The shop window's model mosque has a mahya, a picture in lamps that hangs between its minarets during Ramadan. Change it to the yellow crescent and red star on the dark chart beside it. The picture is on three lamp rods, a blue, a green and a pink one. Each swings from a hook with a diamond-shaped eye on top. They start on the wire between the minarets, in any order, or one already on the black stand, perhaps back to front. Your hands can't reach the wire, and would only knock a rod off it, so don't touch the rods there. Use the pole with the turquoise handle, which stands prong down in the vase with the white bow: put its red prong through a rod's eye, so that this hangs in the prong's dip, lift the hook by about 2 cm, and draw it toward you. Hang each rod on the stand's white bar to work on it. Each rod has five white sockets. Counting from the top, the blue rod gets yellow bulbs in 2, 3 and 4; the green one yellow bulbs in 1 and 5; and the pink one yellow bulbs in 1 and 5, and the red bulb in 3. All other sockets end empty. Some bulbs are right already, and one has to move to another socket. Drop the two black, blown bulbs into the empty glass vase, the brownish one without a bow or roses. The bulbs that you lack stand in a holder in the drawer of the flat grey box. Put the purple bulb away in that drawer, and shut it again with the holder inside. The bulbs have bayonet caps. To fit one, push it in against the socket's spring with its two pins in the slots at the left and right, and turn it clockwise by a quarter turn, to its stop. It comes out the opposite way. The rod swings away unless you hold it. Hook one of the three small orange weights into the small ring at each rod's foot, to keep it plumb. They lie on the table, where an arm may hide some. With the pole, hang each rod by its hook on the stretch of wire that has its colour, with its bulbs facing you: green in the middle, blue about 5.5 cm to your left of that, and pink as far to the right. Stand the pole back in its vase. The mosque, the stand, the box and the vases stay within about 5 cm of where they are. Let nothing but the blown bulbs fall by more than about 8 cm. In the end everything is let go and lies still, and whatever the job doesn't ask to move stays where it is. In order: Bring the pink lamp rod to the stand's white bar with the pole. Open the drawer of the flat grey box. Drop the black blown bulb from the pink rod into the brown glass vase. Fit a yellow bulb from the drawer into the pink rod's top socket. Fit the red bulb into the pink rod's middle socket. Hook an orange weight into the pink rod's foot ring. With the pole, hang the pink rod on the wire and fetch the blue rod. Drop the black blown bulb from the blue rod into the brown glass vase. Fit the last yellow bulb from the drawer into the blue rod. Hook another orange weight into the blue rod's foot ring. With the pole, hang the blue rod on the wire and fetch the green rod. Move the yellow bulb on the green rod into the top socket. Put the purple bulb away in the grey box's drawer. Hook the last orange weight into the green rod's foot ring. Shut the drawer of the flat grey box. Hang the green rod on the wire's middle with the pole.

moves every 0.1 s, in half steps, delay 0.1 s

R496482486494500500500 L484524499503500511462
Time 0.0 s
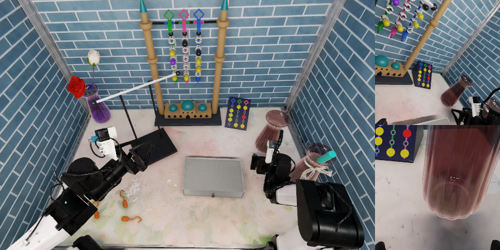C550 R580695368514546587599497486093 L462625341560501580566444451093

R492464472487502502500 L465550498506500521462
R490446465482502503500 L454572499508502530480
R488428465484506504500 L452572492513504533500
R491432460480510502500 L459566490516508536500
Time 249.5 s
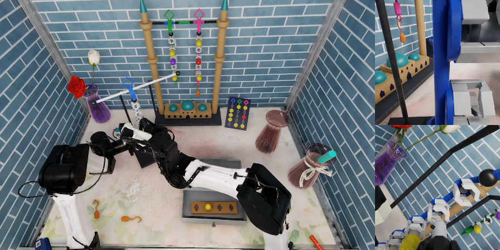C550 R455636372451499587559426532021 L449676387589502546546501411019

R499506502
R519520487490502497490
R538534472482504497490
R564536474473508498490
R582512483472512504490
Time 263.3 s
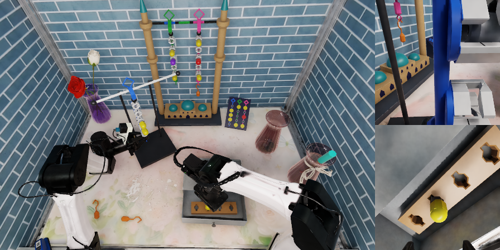C550 R513688316500600501567501426042 L449676387589502546546501411020

hold
hold
hold
hold
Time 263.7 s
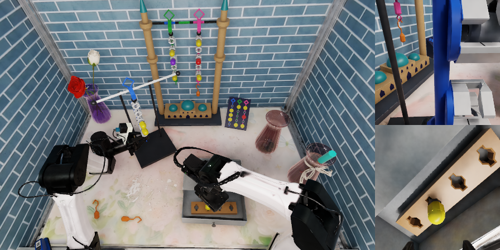C550 R514688316501600502567500426042 L449676387589502546546501411020

hold
R490518512508500500500
R481538521517500499500
R478552518517498499500
R476558518515498498500
R480558517509500499500
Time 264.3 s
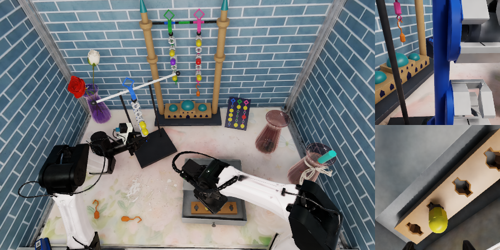C550 R513693316503600507569503427042 L449676387589502546546501411020

R485558514
R493556508502500499500
R502554501499500496500
R499540502
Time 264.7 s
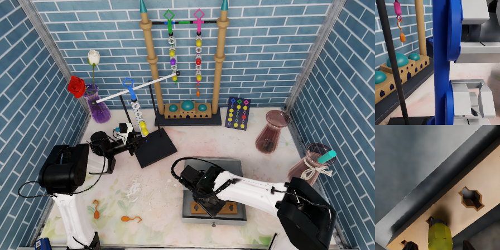C550 R513700316504600509569503428042 L449676387589502546546501411020

R496526505
R491514508
R494512506
R494514505501500498491
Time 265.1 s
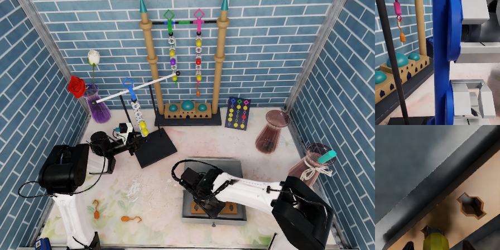C550 R513703315505600508569503428042 L449676387589502546546501411020

R494512505501500498491
R497512503499500498482
R497506503500500500482
R497502503500500500482
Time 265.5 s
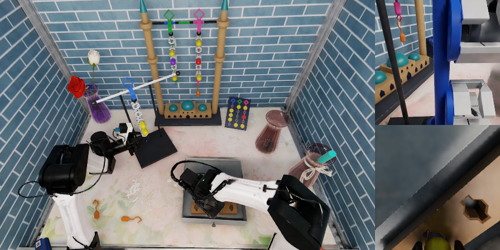C550 R513704316506599508569502428025 L449676387589502546546501411020

R498500501500500500485
R498500501499502502491
R498500501499502502491
R495488503503500505491
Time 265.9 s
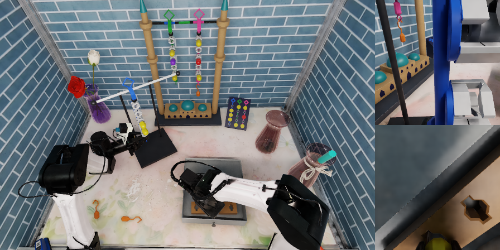C550 R513705316506599508569502428022 L449676387589502546546501411020

R493478504506500508490
R498468501506500508490
R502460499506500508490
R508442494505500506490
R516430490
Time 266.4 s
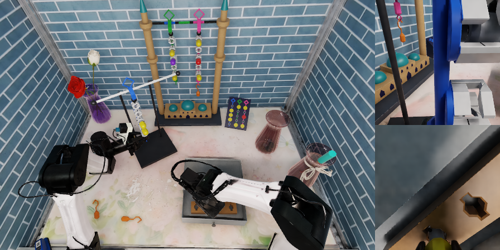C550 R513702316504599510569504428022 L449676387589502546546501411020

R511410499506498502490
R506396508508498500490
R498396520516492495490
R498402527522486490490
